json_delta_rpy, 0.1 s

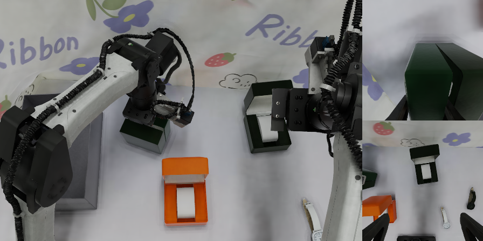R 271 -271 306, 45 1 -89, 0 -100 -1, 94. L 359 31 101, 6 1 -100, -95 31 -5, 41. Camera -12 -66 826, 44 2 -90, 4 -100 0

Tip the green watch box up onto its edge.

{"left": {"position": {"x": 4.9, "y": -2.0, "z": -2.6}, "grip": 0.25}}
